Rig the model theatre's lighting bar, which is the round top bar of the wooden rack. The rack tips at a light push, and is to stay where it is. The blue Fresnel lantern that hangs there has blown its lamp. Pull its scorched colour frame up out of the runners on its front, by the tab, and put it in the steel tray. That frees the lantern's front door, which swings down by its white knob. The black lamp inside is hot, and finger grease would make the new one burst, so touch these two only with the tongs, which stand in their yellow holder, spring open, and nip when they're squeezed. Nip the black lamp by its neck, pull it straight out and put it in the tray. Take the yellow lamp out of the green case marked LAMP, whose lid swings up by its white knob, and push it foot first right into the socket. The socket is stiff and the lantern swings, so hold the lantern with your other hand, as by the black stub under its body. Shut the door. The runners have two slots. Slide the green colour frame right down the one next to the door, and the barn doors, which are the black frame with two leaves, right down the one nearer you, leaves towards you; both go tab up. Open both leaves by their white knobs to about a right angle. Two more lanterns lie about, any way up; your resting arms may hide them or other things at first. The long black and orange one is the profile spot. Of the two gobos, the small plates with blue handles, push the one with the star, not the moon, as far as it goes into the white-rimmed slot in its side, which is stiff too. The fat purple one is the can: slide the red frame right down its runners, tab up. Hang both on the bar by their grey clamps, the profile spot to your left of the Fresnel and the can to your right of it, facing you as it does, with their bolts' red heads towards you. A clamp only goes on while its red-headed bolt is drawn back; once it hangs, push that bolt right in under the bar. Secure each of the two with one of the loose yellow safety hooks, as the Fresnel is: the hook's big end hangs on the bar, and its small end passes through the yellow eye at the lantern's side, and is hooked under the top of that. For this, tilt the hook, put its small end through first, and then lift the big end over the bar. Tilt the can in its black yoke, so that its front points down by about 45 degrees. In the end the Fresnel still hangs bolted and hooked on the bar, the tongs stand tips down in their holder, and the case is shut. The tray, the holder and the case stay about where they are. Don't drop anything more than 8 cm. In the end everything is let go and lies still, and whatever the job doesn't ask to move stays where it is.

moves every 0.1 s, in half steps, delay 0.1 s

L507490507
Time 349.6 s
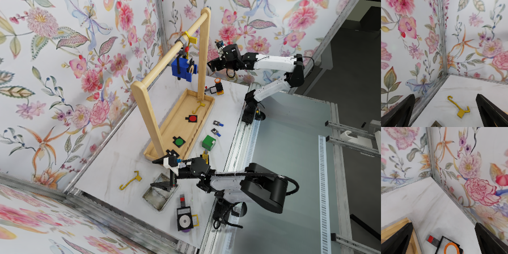C556 R539656478452540578584498554093 L461667303401489495494505600093

L515480512502504499500
L527462523502506499500
L536448529502506499500
L541442540501508494493
L542442542499506491493
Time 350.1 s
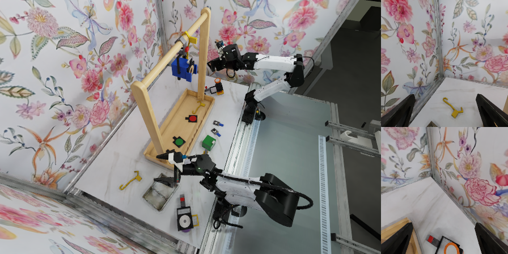C556 R539656478452540578584498554093 L466660308401487500500503600092

L548440547497506488492
L554438553494506484495
L562432560494506484494
L563428559493504486500
L564426560494502487492
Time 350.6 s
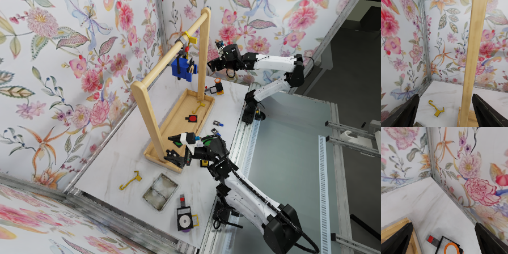C556 R539656478452540578584498554093 L481641324402489514515498599080

L563428562492502488494
L560430568491502489491
L559428571492502491494
L558426577494504492492
L558426579496506493495
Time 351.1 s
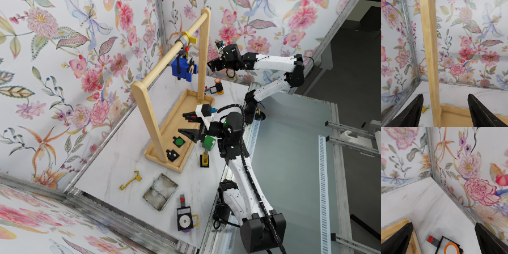C556 R539656478452540578584498554093 L493626340403494523523499597067

L548438572497504495493
L541450562496504498495
L534456554498504497500
L526468538
L524466544498504497495
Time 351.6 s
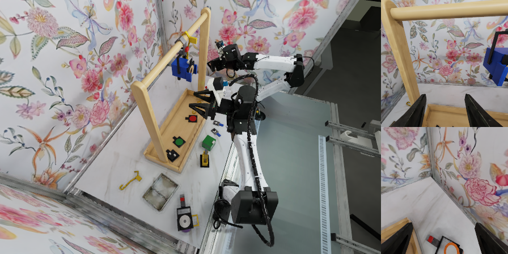C556 R539656478452540578584498554093 L503615358405497530530500595060

L526466550498506497495
L533460564499510498500
L526474550497508499500
L524476551497508499495
L524470558496508498495
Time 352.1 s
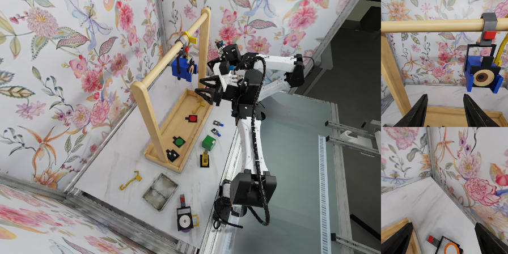C556 R539656478452540578584498554093 L508609369406498534534500594054

L529464569499510498500
L530470567497512499500
L526482557494510499500
L521484549494510499500
L516488535497508499500
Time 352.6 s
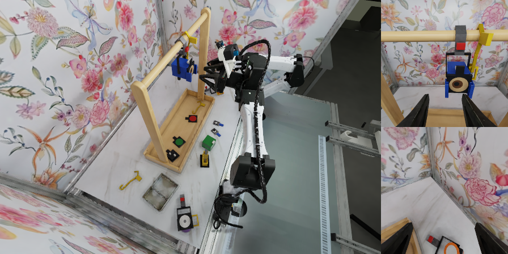C556 R539656478452540578584498554093 L512603381408499538538499592051

L512492528497508499495
L509492528497508499495
L507490529497506499500
L507492524497506499500
L499496520
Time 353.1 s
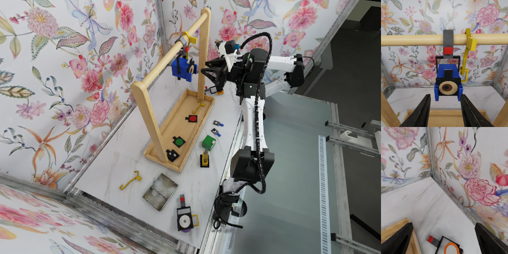C556 R539656478452540578584498554093 L514601386409499541541500591046

L494498516
L488498515
L487496513
L488496511
L491496508
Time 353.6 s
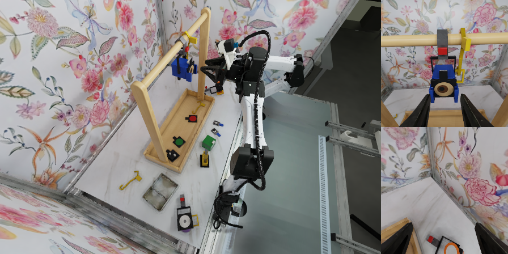C556 R539656478452540578584498554093 L513601389409500542542501591046

L496496505
L496496505
L495496503
L495496503
L495496503
L495496503
L495496503
L497498502
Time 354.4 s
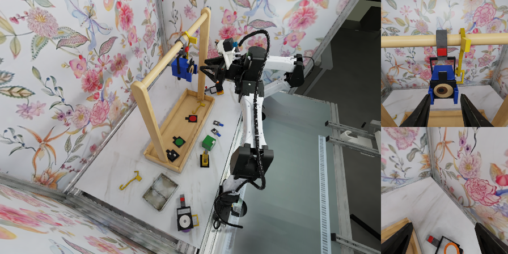C556 R539656478452540578584498554093 L513600389410500543543500590046

hold
hold
hold
L487500506503500501495
L475496509503498501495
L465494512503498501493
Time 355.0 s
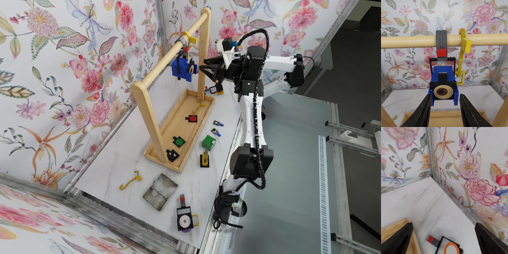C556 R539656478452540578584498554093 L511601389409500542542501591042

L465492512504498499495
L477492508
L483490507
L486492507
L484492508
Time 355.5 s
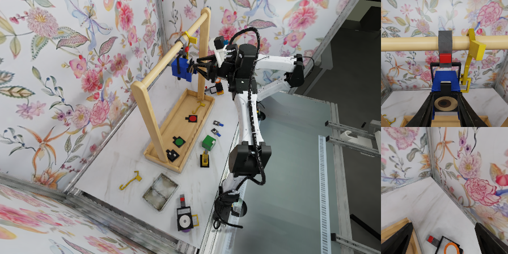C556 R539656478452540578584498554093 L505600391409500541541499591037

L484496508
L487498509
L488498508
L488498508
L493496507
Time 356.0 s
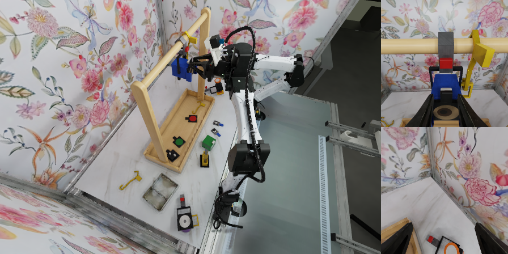C556 R539656478452540578584498554093 L502600392409500541541499591037

L498496504
L501496502
hold
hold
L500498500501500502474
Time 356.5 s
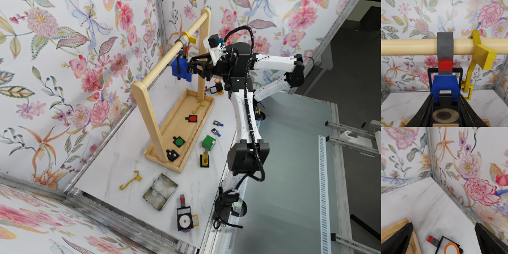C556 R539656478452540578584498554093 L501600393409500541541499591037

L500498500501500502474
L500498500503500501487
L500498500501500502495
L500498500501500502495
L500498500501500502495
L500488500503500501505
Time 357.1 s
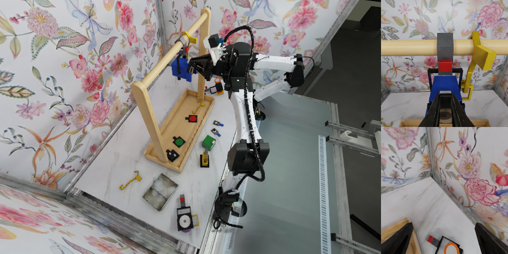C556 R539656478452540578584498554093 L501600393409500541541499591017

L500476500
L500464500
L502460499
L501464497
L500472500493500500500
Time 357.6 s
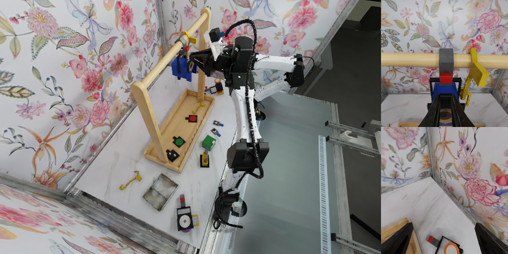C556 R539656478452540578584498554093 L501593393409498541541496591017

L499476503493500500500
L499478503491500501500
L499484503491500501500
L498486501491500501500
L498496501490500499500
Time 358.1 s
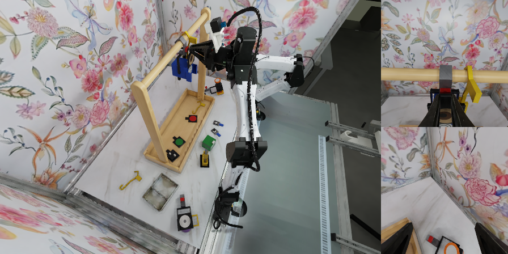C556 R539656478452540578584498554093 L501585393409497541542495591017

L498502501493500500500
L499508503493500500500
L499510503493500500500
L499510503
L499508503
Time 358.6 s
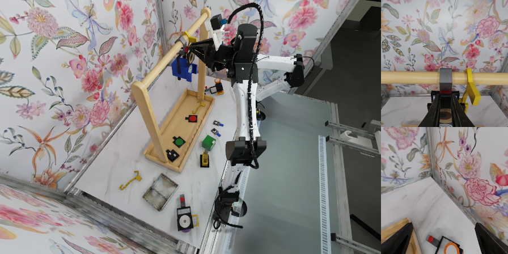C556 R539656478452540578584498554093 L501585393409498542542497591017

L499506503
L499506503
L499504503
L499504503
L499504503
L499504503
L499504503
L499504503
hold
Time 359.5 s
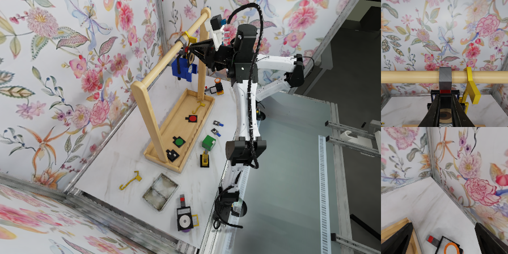C556 R539656478452540578584498554093 L501585393409499542542498591017

hold
hold
hold
hold
R511512495494498494500 L523500487
R522522490488494489500 L548500478
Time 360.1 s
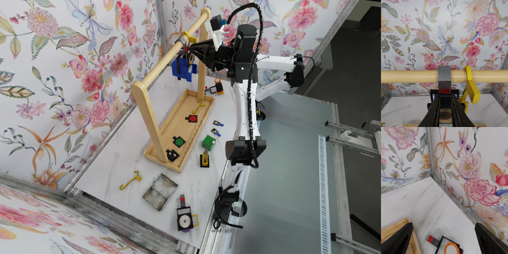C556 R539656478452540578584498554093 L501586393409499542542499591017

R536540471477490479491 L568500464
R544548454469488475491 L582492450
R537552432467486472488 L559484434508496497500
R532550421466486475492 L533484427509492496500
R525542426471488478500 L513490436507492496500
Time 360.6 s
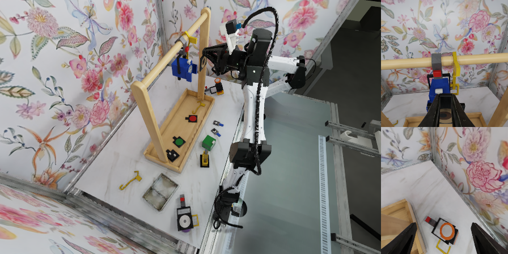C556 R545664471454557568580494559079 L514588391411500545545502589017

R525538426474494479495 L502504441504492495500
R523532422476496482495 L492514445500494493500
R518528423477498484500 L491518446498496494500
R520526429482502483495 L481524431498498489500
R519526435483506482495 L473532420497500488500
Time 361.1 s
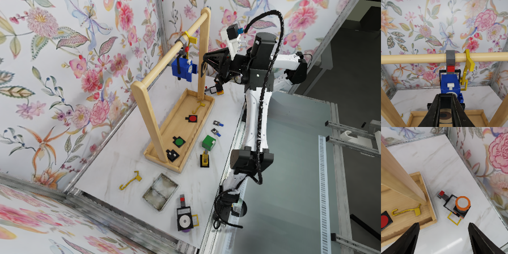C556 R546671454454572552572496569072 L513589382410503543543501590017

R518522440487506484500 L465534415497500488500
R517516443489508488495 L461538413496500486500
R514514442491508489495 L464540418496502483500
R511512440491508489500 L465546422494504484500
R511504462494510492500 L477540443494504487500
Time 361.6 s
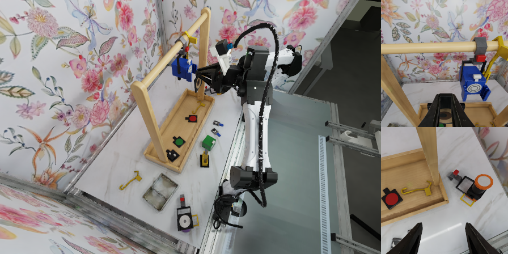C556 R546677437462583541568495573064 L505596365410513542542501591017

R508506458494510492500 L477542443494504487500
R506508448493508490500 L476542442494504484500
R501512430491502489500 L468552430492504484500
R504510449492504491500 L478536442496504486500
R505510446492506491492 L481536443496506486500
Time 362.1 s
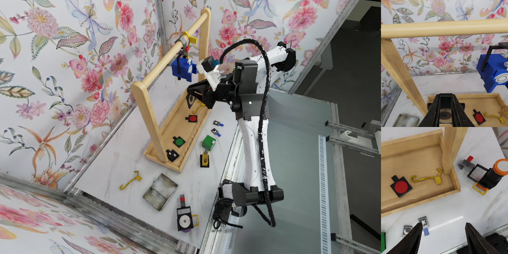C556 R545680426466586538568495573064 L499603355411522541542502591017

R502508438489504491492 L479542447496506486500
R498512422489502488500 L469556436492504484500
R502510446492504491500 L482540455494506487500
R501510444492504491500 L488534460495508489500
R501510440492502491500 L487538463494510487500
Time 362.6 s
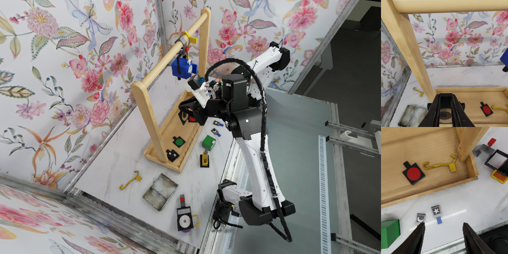C556 R543683413470590531567496574056 L493609343413530540542500591018

R496512421489500488500 L478548452491508487500
R499510445493502490500 L489532466493508490500
R499508445493502490493 L495530474494510492500
R498508439493502490493 L492532474493510490500
R493510421492500488500 L483542463492508488500
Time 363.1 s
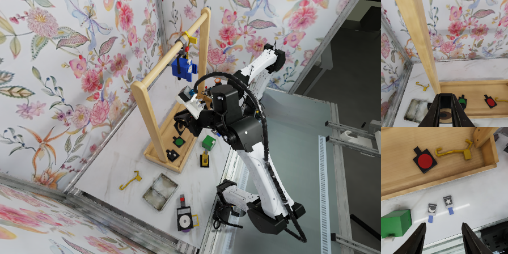C556 R540686398474593524565498576050 L488616334417540539543501590018

R499510445495500489500 L492528474496508493500
R499510445495500489500 L497528481497512492500
R498510439495500489500 L494530480497512492500
R494512420495498489500 L485536467495508489500
R502512446498500489500 L494526480496508493500
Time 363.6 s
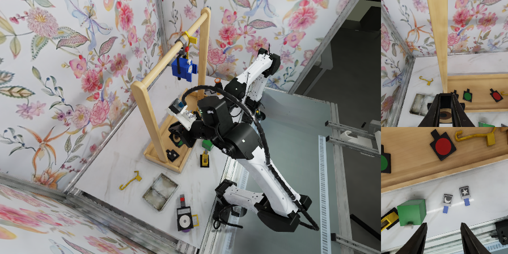C556 R537688383478596518563500578050 L483623325420547537542501591018

R502512448498500489495 L496526483496512493500
R498510443496502491495 L493534478494512492500
R494510430495500489500 L486540468493508490500
R498516429497498488500 L483548463493510486500
R501516437498498487500 L481554465492514484500
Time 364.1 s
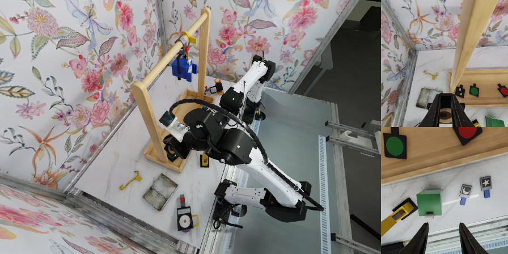C556 R534691369481597512562502578046 L479629318424555535542501591017

R505512453501500487500 L483550471493514486500
R509512470502500489500 L484558477491516482500
R511514483505500489500 L482562476491518482500
R510516486505500489500 L477568465489516481500
R509518492506500491500 L475576466487514477500
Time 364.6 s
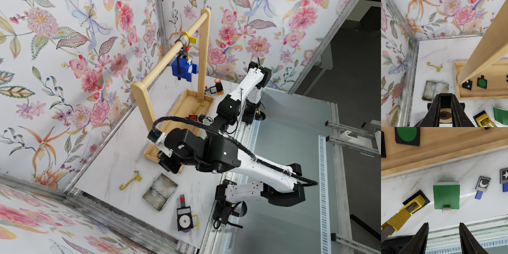C556 R532693361483598509561503579046 L473638309431565533543501590017

R509522499506500491500 L477578470487516477500
R511524505507500493500 L478578471487516477500
R509520506506502494500 L487558480491514482500
R510520508506502494500 L487560484491512482500
R511518509507502493500 L487566484489512481500
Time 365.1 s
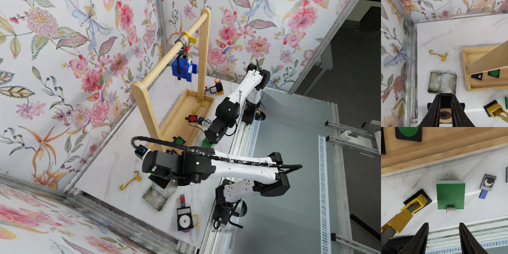C556 R532694359484598508561504579046 L467653300445578529548501588017

R512518511508500494500 L483580478486510476500
R512516511508500494500 L489566483488508479500
R511516512508500494500 L491570487487508477500
R511514512508500494500 L493574486484506477500
R511514512508500494500 L489586483482504473500
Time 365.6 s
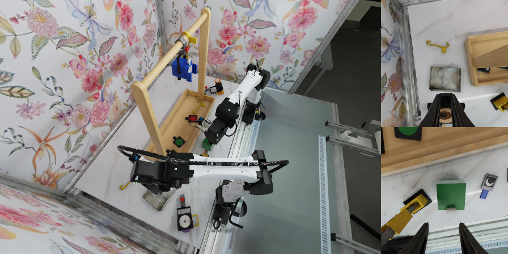C556 R532695359484598508561504579046 L463664297456586527552500586017

R512514511508500494500 L491598489479504468500
R512514511508500494500 L493600497479506468500
R511512512508500494500 L494594502478506471500
R509512511508500494500 L499592513478506471500
R509512511508500494500 L502590521478506471500
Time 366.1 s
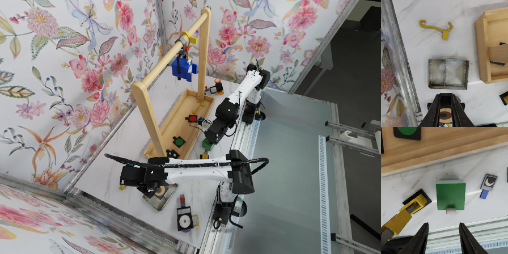C556 R532695359485598508561503579046 L459683296478596517554498584017

R509510511508500494500 L504588524478504471500
R509508511507500496500 L506586527479502473500
R509508511507500496500 L507574529482500476500
R509508511507500496500 L506560527482500481500
R509508511507500496500 L505538518487498487500
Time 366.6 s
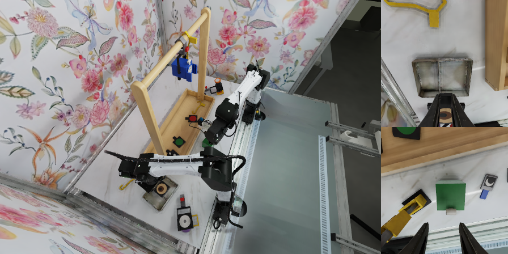C556 R532696359485599508561503579046 L459699302495600508558496582017

R509508511507500496500 L503528515489498491500
R509508511507500496500 L503524512490496492500
R509508511507500496500 L504524514490498492500
R508506509507500496500 L509524513492498491500
R506504506505500497500 L509518511493498493500
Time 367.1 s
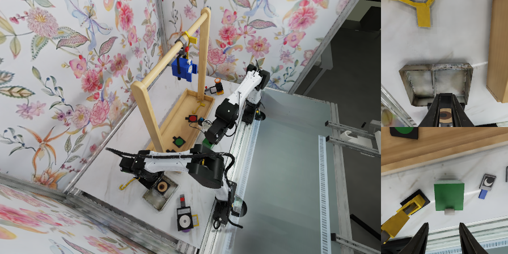C556 R533696360486599510561501579046 L459706306502600503558496582017

R504502502 L507516507493498497500
L505516504494500499500
L507520503
L513524501495500496500
L517522501496500493500
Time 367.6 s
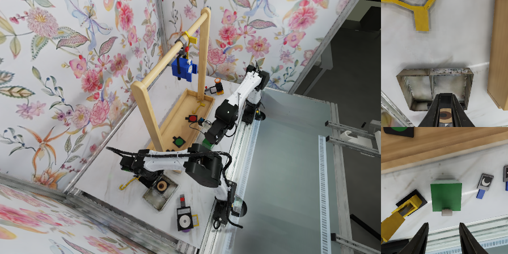C556 R533697360487599511561499579046 L457707307500600503557498582017

L519520499494500492500
L519514499494500492500
L519512499496500493500
R497496499 L519510499494500494500
R497496499 L519510499494500494500
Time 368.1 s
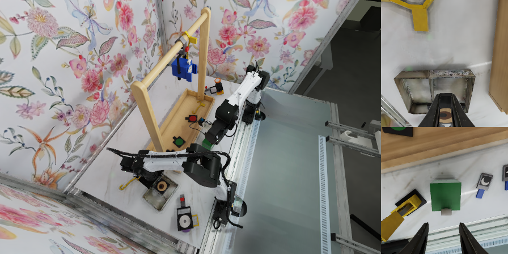C556 R534697360488599511561498579046 L457708307501600502558498582017

R497496499 L519510499494500494500
R497498499 L521510498496500493500
R497498499 L521510498496500493500
R497498499 L519508499496500493500
R497498499 L516506499497498495500
R497498499 L516506499497498495500
R497498499 L516506499497500495500
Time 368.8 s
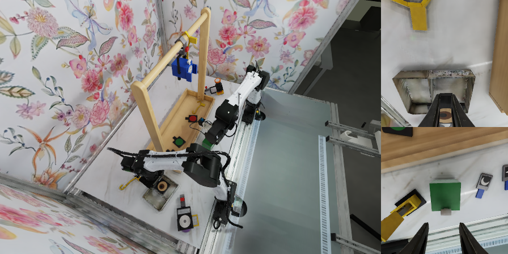C556 R534697360488599511561498579046 L458709307501600502557498582017

R497498499 L516506499497500495500
R497498499 L516506499497500495500
R497498499 L516506499497500495500
R497498499 L516506499497500495500
L516506499497500495500
R497498499 L512504499
R497498499 L508500497
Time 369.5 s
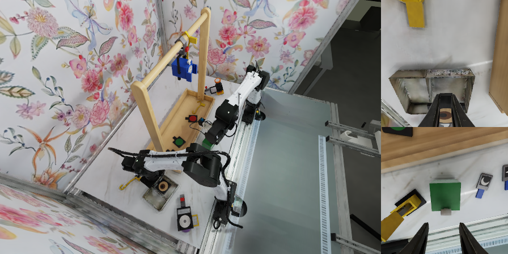C556 R534697360488599511561498579046 L459710307503600501557498582017

R497498499 L505498497
R497498499 L505498497
L506498498
L506498498
L506498498
L509510503
L513522508498502501500
L511530509
L501528509
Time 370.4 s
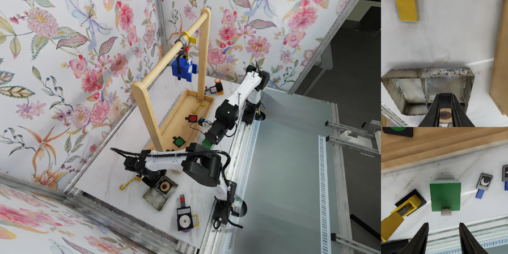C556 R533697360487599511561499579045 L462713307505600500558497581017

L487514506502500506500
L485514503502500506500
L489518502
L493524500
L496526501
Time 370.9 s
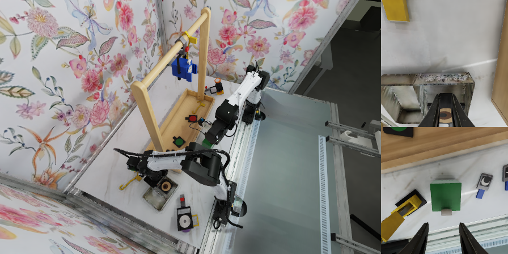C556 R533697360487599511561499579045 L462716308503600500558498581017

L494524502
L493524500
L493520500
L496514501
L496508501
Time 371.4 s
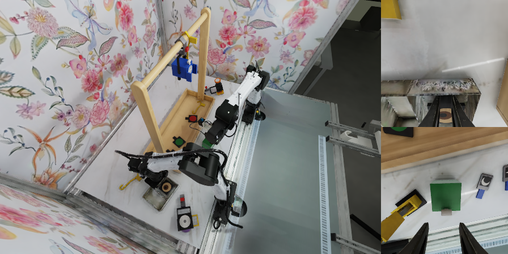C556 R533697360487599511561499579045 L462719308503600500558498581017

L496506501
L497506499
L497504499
L497504499
L497504499
L497504499
L497504499
L497504499
L497504499
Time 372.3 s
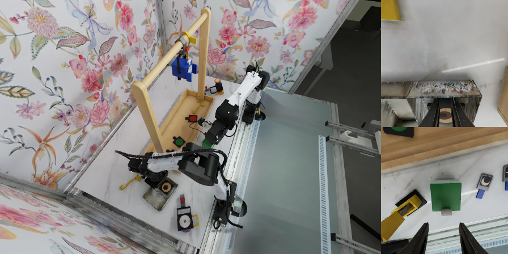C556 R533697360487599511561499579045 L461720308503600500558498581017

hold
hold
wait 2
R498512504500500500494
R498524508500498500494
R500526507
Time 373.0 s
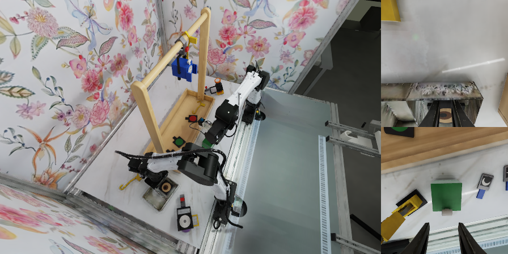C556 R533697360487599511561500579040 L461720308503600500558498581017

R504528509
R501524509500496500500
R501524512
R501518512
R498512508
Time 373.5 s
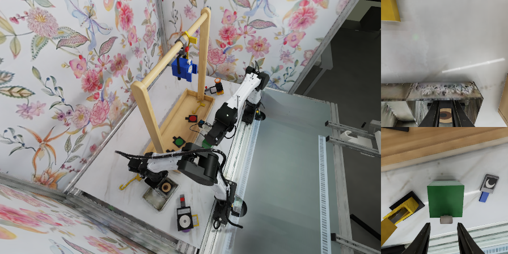C556 R533702361487599511560499580040 L461720308503600500558498581017

R498514508
R499518510
R501520512
R501514509
R503510508
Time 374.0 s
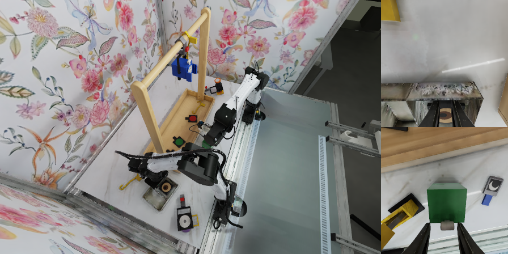C556 R533704361486599510560500580040 L461720308503600500558498581017

R503508508
R504508509
R504508509
R505508511
R505508511
R505508511
R505506511
R505506511
R505508511
R505508511
R505506511
R505506511
R505506511
R505506511
R505506511
R507506510
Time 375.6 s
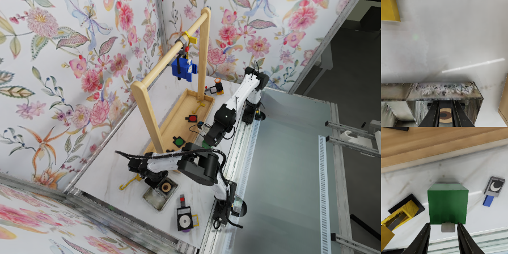C556 R532705361486599510560500580040 L461720308503600500558498581017

R504504507
hold
hold
R499496498
R500496500
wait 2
R500496500500498500472
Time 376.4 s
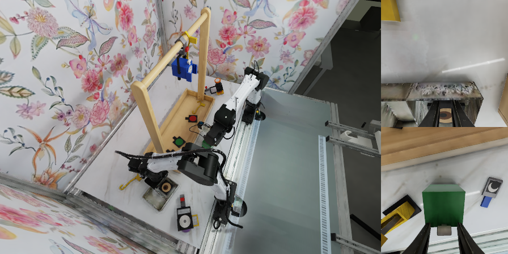C556 R533706362487599511560499580040 L461720308503600500558498581017

R500498500500498500472
R500498500500500500485
R500498500500500500493
R500498500500500500493
R500498500500500500493
R492490506499500498490
R483482511497500495490
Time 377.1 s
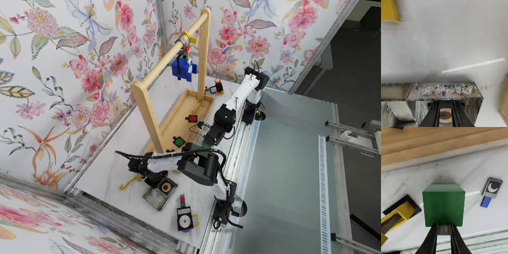C556 R533706362487599511559499581019 L461720308503600500558498581017

R477474516496500493504
R472470519496500493500
R472474519496498493500
R473478518494498492500
R473484518493498490500
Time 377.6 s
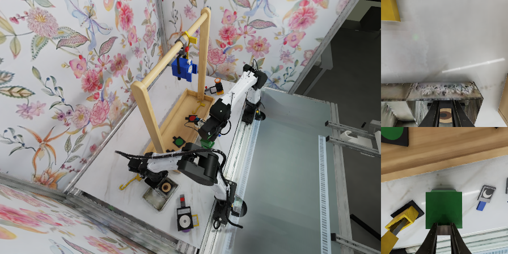C556 R527701366489599509560499580019 L461720308503600500558498581017

R472488516493498490500
R477494513494496487500
R478500507493496486500
R477506508493494486500
R475508509494496487500
